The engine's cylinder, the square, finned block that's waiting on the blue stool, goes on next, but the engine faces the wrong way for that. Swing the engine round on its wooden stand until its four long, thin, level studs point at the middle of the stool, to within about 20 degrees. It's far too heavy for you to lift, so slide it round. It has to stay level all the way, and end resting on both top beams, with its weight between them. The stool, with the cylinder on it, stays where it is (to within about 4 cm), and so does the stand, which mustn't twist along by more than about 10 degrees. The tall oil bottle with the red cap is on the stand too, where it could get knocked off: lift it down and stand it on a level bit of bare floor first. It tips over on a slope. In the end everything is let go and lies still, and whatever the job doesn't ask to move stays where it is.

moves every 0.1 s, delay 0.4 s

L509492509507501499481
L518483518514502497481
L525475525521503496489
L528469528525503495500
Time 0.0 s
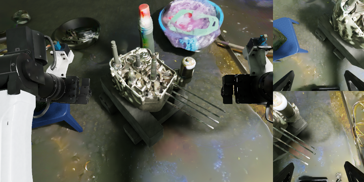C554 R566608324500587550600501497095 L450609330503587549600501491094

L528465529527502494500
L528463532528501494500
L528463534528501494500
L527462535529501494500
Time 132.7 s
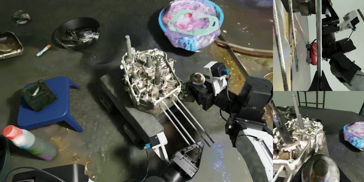C554 R540624352437515576576496564047 L540630299570491570498401489005

R511489491505502501490 L486547498497497519496
R511489491505502501490 L487547498497497520496
R511489491505502501490 L487547498497497520496
R511489491505502501490 L487547499497497520496
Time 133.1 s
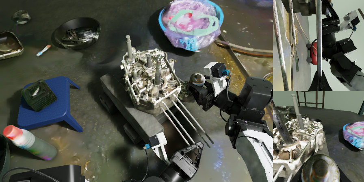C554 R540624351438515577577496564047 L540630299571491570498401489005

R511489492505502501490 L487547499497497520496
R511489492505502501490 L487547499497497520496
R511489492505502501490 L486547498497497520496
R511489492505502501490 L486547498497497520496
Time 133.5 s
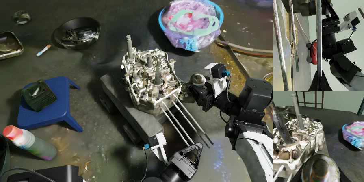C554 R540624351438515577578496563047 L539630298571491570499401489005

R512489492505502501490 L486547498497497520496
R512489492505502501490 L486547499497497520496
R512489492505503501490 L486547499497497520496
R512489492505503501490 L486547498497498519496
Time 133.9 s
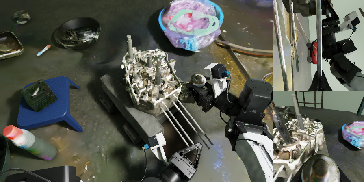C554 R540624351439515578578496562047 L539630298572492569499401489005

R512489492505503500490 L486547498497497519496
R512489492505503500490 L486547499497497519496
R512489492505503500490 L486547499497497520496
R512489492505503501490 L486547499497497520496
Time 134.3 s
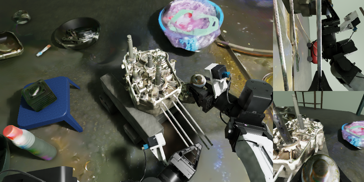C554 R541624350439515578579496562047 L539630298572493569500401490005

R512489493505503501490 L486547499497497520496
R512489493505503500490 L486547499497497519496
R512489493505503500490 L486547499497497519496
R512489493505503500490 L486547499497497519496
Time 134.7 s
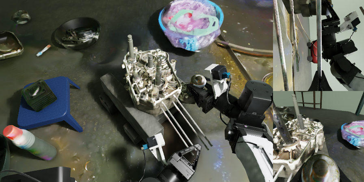C554 R541624350440515579579496561047 L538630297572493569500401490005

R512489493505503500490 L486547500497497519496
R512489494505503500490 L487547500497497519496
R512489494505503500490 L487547500497497519496
R510491495505502501490 L489539500498497516496
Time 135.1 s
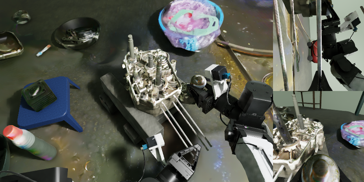C554 R541624350441515579580496560047 L538630297573493568500401490005

R509492496504502501490 L492533500498498514496
R508493497504502501490 L493528500498498512496
R508493497504502501490 L493528500498498512496
R507493497504502501490 L494524500498498510496
R506494498503501501490 L495521500499498509496
R505495498503501501490 L496519500499499508496
R505495498503501501490 L496517500499499507496
R504496499503501501490 L496515500499499506496
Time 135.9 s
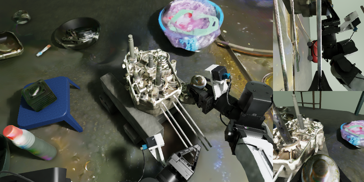C554 R541624349441515579580496560047 L538630297573493568500400490005

R503497499 L497512500499499505496
R504496499 L497512500499499505496
R504497499 L497512500499499505496
R503497499 L497512500499499505496
R504497499 L497512500499499505496
R504497499 L497512500499499505496
R503497499 L497512500499499505496
R504497499 L497512500499499505496
R504497499 L497512500499499505496
R504497499 L497512500499499505496
R503497499 L497512500499499505496
R504497499 L497512500499499505496
R504497499 L497512500499499505496
R504497499 L497512500499499505496
R503497499 L497512500499499505496
R505495498503501501490 L496511500499499504496
R507494497503502501490 L494510500499498503496
R508493496504502501490 L493508500499498503496
R509491496504502500490 L492508500499498502496
R511490495505503500490 L490507499499497502496
R512489494505503500490 L489506499499497501496
R512489493505503501490 L488506499499497501496
R511489493505503501490 L488507499499497502496
R511489493505503500490 L488506499499498502496
R511489493505503500490 L488506499498498502496
R511489493505503500490 L488507499498498503496
R510489493505503501490 L489507499499498503496
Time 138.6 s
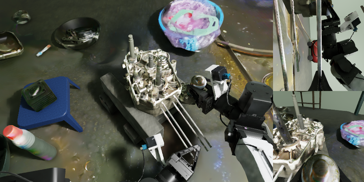C554 R541624349441515580580496560047 L538630297573493568500400490005

R510489493505503501490 L488507499499498503496
R500500500500500500490 L500500500500500500496
L500500500
R503499505 L504498504
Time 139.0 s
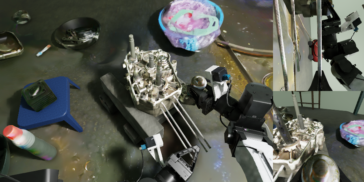C554 R541625349442515580581496559047 L537630296574495567501400491005

R503499505 L504498503
R505497503501501500490 L503500502500500501496
R507495502502501500490 L501502502500499502496
R508493501503501500490 L499505502
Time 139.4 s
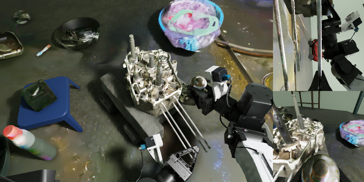C554 R541625348443515581581496558047 L537630296574495567502400491005

R510491500504502500490 L498507502499499503496
R512489498505502500490 L497509502499498504496
R514487497506502500490 L495511502499498505496
R513487497506503500490 L495511502499498506496
R513487496506503500490 L494511502499499506496
R513487496506503501490 L494511501499499506496
R513487495506503500490 L493511501499499506496
R512487495506503500490 L493512501499499506496
R512487495506504500490 L492511501499499506496
R512487494506504500490 L492512501499498506496
R512487494506504500490 L492512501499498506496
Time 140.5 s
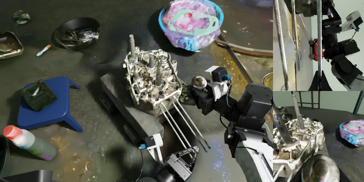C554 R541625348443515581581496558047 L537630296575496566503400492005

R512487494506504500490 L491513502499498506496
R511487494506504500490 L491513502499498506496
R511487494506504501490 L491513502499498506496
R511487494506504501490 L491514501499498506496
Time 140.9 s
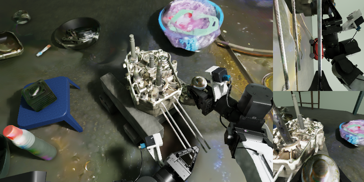C554 R541625348443515581581496558047 L537630296576498565504400492005

R511487494506504501490 L491514502499498506496
R511487494506504501490 L490514502499498506496
R510487494506504500490 L490514502499498506496
R510487494506504500490 L491514501499498507496
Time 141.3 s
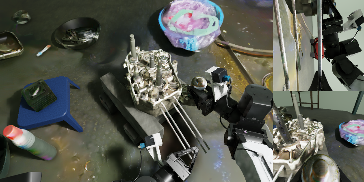C554 R541625348444515581582496557047 L536630295577499564505400493005

R510487494506504500490 L491514501499498507496
R510487494506504500490 L490515502499498507496
R510487494506504501490 L490515502499498507496
R509487494506503501490 L490515502499497507496
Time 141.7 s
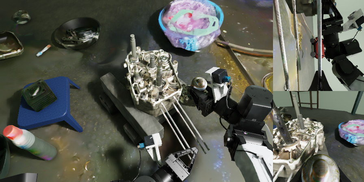C554 R541625347445515582582496556047 L536630295577500563505400493005

R509487494506503501490 L491516502499498507496
R509487494506503500490 L490516502499497507496
R508487494506503500490 L490516502499497507496
R508487494506503501490 L490516502499498507496
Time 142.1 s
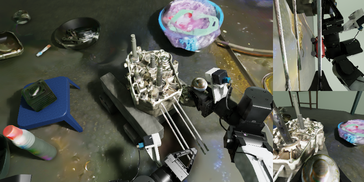C554 R541625347446515583583496555047 L535630295578501563507400493005

R508487494506503501490 L490517502499498507496
R508487494506503501490 L490517502499498508496
R508487494506503501490 L490517502499498508496
R507487494506503500490 L490517502499498508496
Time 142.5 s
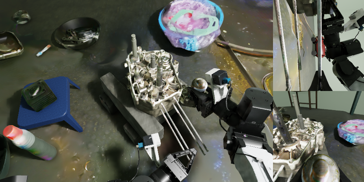C554 R541625346446514583584496555047 L535630294578502562507400494005

R507487494506503500490 L490517502499498508496
R507487494506503500490 L491518502499498508496
R507487494506503501490 L491518502499498508496
R507487494506503500490 L491518502499498508496
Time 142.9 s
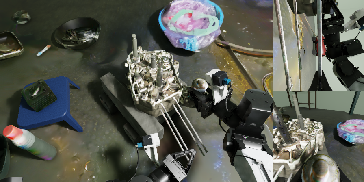C554 R541625346447514584584496554047 L534630294579503561508401494005

R507487494506503501490 L491518501499498509496
R506487494506503501490 L491519501499498509496
R506487494506502500490 L491519501499498509496
R506487494506502500490 L490520503499498510496
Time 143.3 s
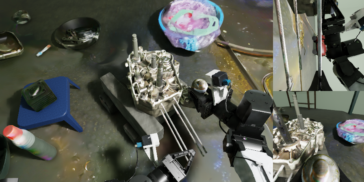C554 R541625346448514584585496553047 L534630294580504560509401494005

R506487494506502500490 L491520503499498510496
R506487495506502501490 L491519503499497509496
R505489496506501501490 L494516501499498508496
R504491498505501501490 L495514502499498507496
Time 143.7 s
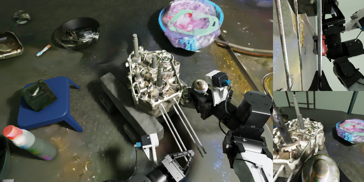C554 R541625345449514585585496552047 L533630293580505559510401495005

R503492498505501501490 L495512503499498506496
R503493499504501501490 L496509502500498505496
R502495500503501501490 L498506501500499504496
R501496501503501501490 L499504501500499503496
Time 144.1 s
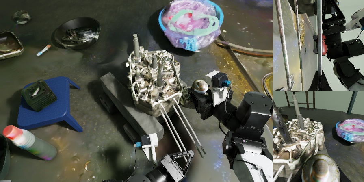C554 R541625345449514585586496552047 L533630293581505559510401495005

R502496501503501501490 L498504502500499503496
R502496501503501501490 L498504501500499503496
R502496501503501501490 L498505501500499503496
R502496501503501501490 L499504501500499503496
R502496501503501501490 L498505501500499503496
R502496501503501501490 L498505501500499504496
R502496501503501501490 L498505501500499504496
R502496501503501501490 L498505501500499503496
R502496501503501501490 L498505501500499503496
R502496501503501501490 L498504501500499503496
R502496501503501501490 L498505501500499504496
R502496501503501501490 L498505502500499504496
R502496501503501501490 L498504502500499503496
R504496500502502501490 L498503501
R507497500502503501490 L499502499500499501496
R509497500502504502490 L499501499501499500496
R512498500501505502490 L498500500501499499496
R514498500501506502490 L498500500501499498496
R517499500501506502490 L498499500501499497496
R517499499501507502490 L498499500
R516499499501507502490 L497499500
R516499499501507502490 L497499499
R516499498501507502490 L497500499500500500496
R516499498501508502490 L496500499
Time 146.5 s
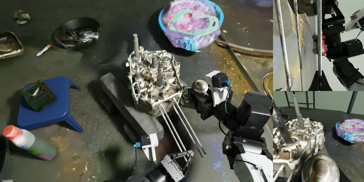C554 R541625345449514585586496552047 L533630293581503559508401494005

R516499498501508502490 L496500499
R516499497501508502490 L495500498500500501496
R516499497501508502490 L495500498
R516499497501508502490 L495500498500501502496
R516499497501508502490 L495500498
R516499497501508502490 L495500498
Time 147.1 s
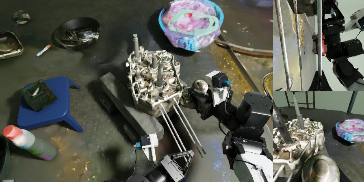C554 R541625345450514585586496551047 L533630293581503559508401494005

R516499498501508502490 L496500498
R516499498501508502490 L495500499
R515499497501508502490 L495500499500500502496
R515499497501509502490 L495500498
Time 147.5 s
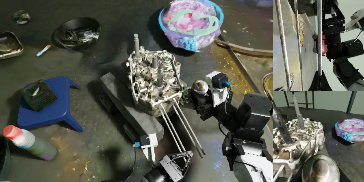C554 R542625344450514586586496551047 L532630293581504558509401494005

R515499497501509502490 L495500498
R515499498501508502490 L495500499500500502496
R515499498501508502490 L496500499
R515499498501508502490 L496500499500501502496
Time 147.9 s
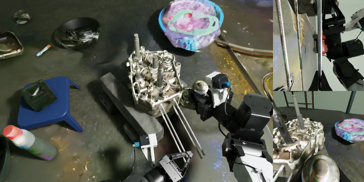C554 R542625344451514586587496550047 L532630292582505557510401495005

R515499498501508502490 L495500499
R515499497501508502490 L495500498
R515499497501508502490 L496500498500501502496
R515499498501508502490 L495500499
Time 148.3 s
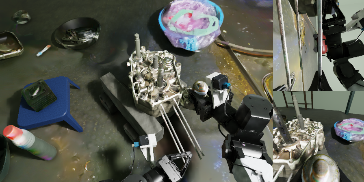C554 R542625344452514587587496549047 L531630292582506557511401495005

R515499498501508502490 L495500499
R515499498501508502490 L496500499500500503496
R515499497501508502490 L496500499
R515499497501508502490 L495500499
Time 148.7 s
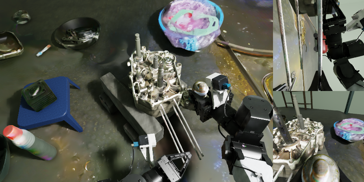C554 R542625343453514587588496548047 L531630292583507556511401495005

R515499497501508502490 L495500499500500502496
R514499497501508502490 L495500499
R514499497501508502490 L495500499500501503496
R514499497501508502490 L495500499
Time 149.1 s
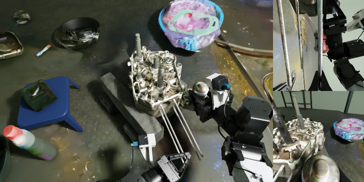C554 R542625343454514587588496547047 L531631291583508555512401495005

R514499498501508502490 L496500499
R514499498501508502490 L496500499
R514499498501508502490 L496500499
R514499497501508502490 L496499499500501503496
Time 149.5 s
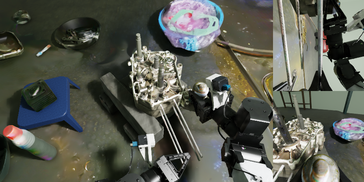C554 R542625342455514588589496546047 L530631291583509554513401496005

R514499497501509502490 L495499499
R514499497501509502490 L495499499500501503496
R514500497501508502490 L496499498
R514499498501508502490 L496499499
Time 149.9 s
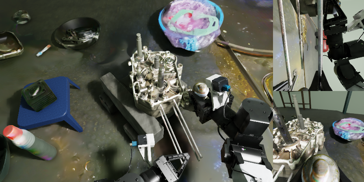C554 R542625342455514588589496546047 L530631291584509554513401496005

R514500498501508502490 L496499499
R514500498501508502490 L496499499501500503496
R514500497501508502490 L496499499501501503496
R514500498501508502490 L496499499501500503496
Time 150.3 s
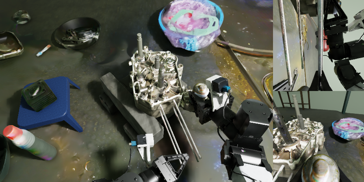C554 R542625342456514589589496545047 L529631291584510553514401496005

R514500498501508502490 L497499499
R514499498501508501490 L497499499
R514499499501508501490 L497499500
R514500499501508502490 L497499500
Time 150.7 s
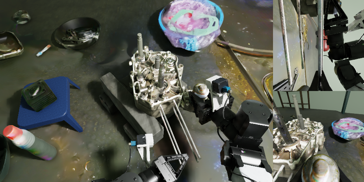C554 R542625341457514589590496544047 L529631290584511553515401496005

R514499499501508502490 L497499500
R514500499501508502490 L497499500
R514500499501508501490 L497499500
R514499499501507501490 L497499500
R514499499501507502490 L497499500
R514499499501507502490 L497499500
R514500499501508501490 L497499500
R514500499501508501490 L497499500
R512498499500506501490 L498504499500500504496
R510497499500504501490 L498509499500501505496
R510497498500505501490 L498509499500501506496
R510497498500505502490 L497509498500501506496
R510497498500505502490 L497510497500502507496
R510497497500505502490 L497510497499502508496
R510497497500506502490 L496510497499503508496
R509497497500506502490 L496511496499503509496
R509497496500506502490 L496511496499503508496
R509497496500506502490 L496511496499503509496
R509497496500506502490 L496511496499503509496
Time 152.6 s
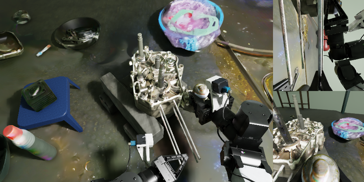C554 R542625341457514589590496544047 L529631290585512552516401496005

R509497496501505502490 L496512496499503509496
R509497496501505502490 L496512496499503509496
R509497496501505502490 L495513496499503509496
R509497496501506502490 L495513496499503510496
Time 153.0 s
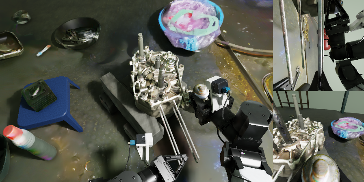C554 R542625341458515590590496542047 L528631290585514551518402497005

R509497496501506502490 L494513496499503510496
R509497496501506502490 L494514495499503510496
R509497495502506502490 L494514495499503511496
R509497496502506502490 L494514495499503511496
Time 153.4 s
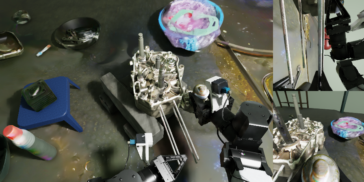C554 R542625341459515590591496542047 L528631290585515550519402497005

R508497496502506502490 L494515495499503511496
R508497496502506502490 L493515495499503511496
R508496495502506502490 L493515495499503511496
R508496495502506502490 L493516495498503512496
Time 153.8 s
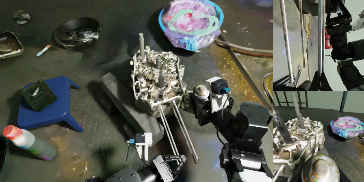C554 R542625340460516590591496541047 L527631289586517549521402498005

R508496496502505502490 L493516495498504512496
R508496496502505502490 L492517495498504512496
R507496495502505502490 L492517494498504512496
R507496495502505502490 L491517494498504512496
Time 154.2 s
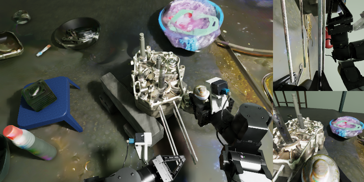C554 R542625340461516591592496540047 L527631289586519548523403498005

R507496495502505502490 L491518494498503512496
R507496495502505502490 L491518494498503513496
R507496495503505502490 L490518494498503513496
R507496495503505502490 L490519494498504513496
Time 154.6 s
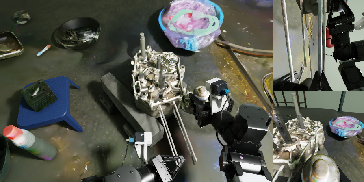C554 R542625339462516591592496539047 L526631289586521546525403498005

R507496495503505502490 L489519494497504513496
R507496495503505502490 L489520493497504514496
R506496495503505502490 L489520493497504514496
R506496495503505502490 L488521493497504514496
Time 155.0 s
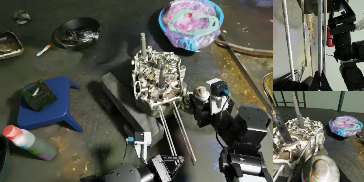C554 R542625339463516592593496538047 L525631289586524545528404498005

R506496495503505502490 L488521493497504514496
R506495495503505502490 L487522493497504515496
R506495495502505502490 L487522493497504515496
R506495495502505502490 L486522492496504515496
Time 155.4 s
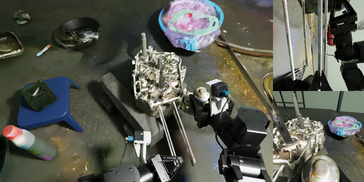C554 R542625338465515592593497536047 L525631288586526543530405498005

R505495495503505502490 L486523492496503515496
R505495495503505502490 L486523492496503515496
R505495495503505502490 L485523492496503515496
R505495495503504502490 L485524492496504516496
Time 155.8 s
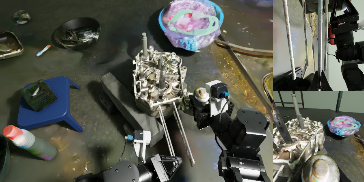C554 R542625338466515593594497535047 L524632288586529541532405498005

R505495495503504502490 L484525491495504516496
R505495495503504502490 L484525491495504517496
R505495495503504502490 L483525491495504517496
R505495495503504502490 L485521492496504515496
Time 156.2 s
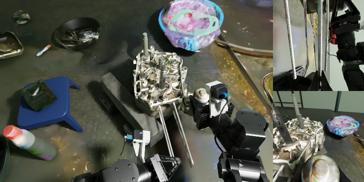C554 R542625337467515593594497533047 L523632288586531540535406499005

R505495496503503502490 L487518492497503512496
R505495496503503502490 L489515493497502510496
R504495496503503501490 L490512494498502509496
R504495496503503501490 L491509495498502508496
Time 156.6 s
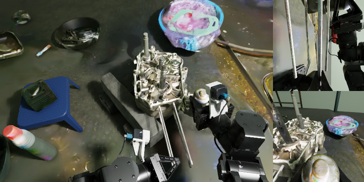C554 R542625337468515594595497532047 L523632287586534538538407499005

R504495496503503501490 L492507495499502507496
R504496496503503502490 L493505495499502506496
R504495496503503502490 L492505495499502506496
R505496496503503501490 L492505495499502506496
R504496496503503501490 L493505495499502506496
R504496496503503501490 L493505495499502506496
R504495496503503502490 L493505495499502506496
R504496496503503502490 L492505495499502506496
R504496496503503501490 L492505495499502506496
R504496496503503501490 L493505495499502506496
R505496496503503501490 L493505495499502506496
R504495496503503502490 L492505495499502506496
R504496496503503502490 L492505495499502506496
R504495496503503502490 L493505495499502506496
R504495496503503501490 L493505495499502506496
R493496494502496502490 L492504495499502506496
R482497492501490503490 L492504496499501505496
R472498490500484504490 L492503496499501505496
R461499488499478505490 L492503497499501505496
R461498488499478505490 L491503496499501506496
R462498488499478505490 L491503496499502506496
R463498488499480505490 L490503496499502507496
R464498488499480505490 L489503496499502508496
R463498488499480505490 L488503496498502508496
R462498488499480505490 L487503495498502508496
R462498488499480505490 L487503495498503508496
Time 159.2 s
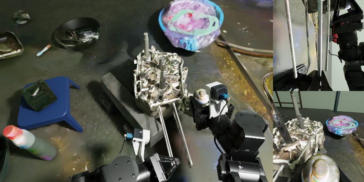C554 R542625337469515594595497532047 L523632287586535538538408499005

R462498488499480505490 L486503495498502508496
R462498488499480505490 L486503495498502508496
R462498488499480505490 L485503495498502508496
R462498488500480505490 L485503495498502509496
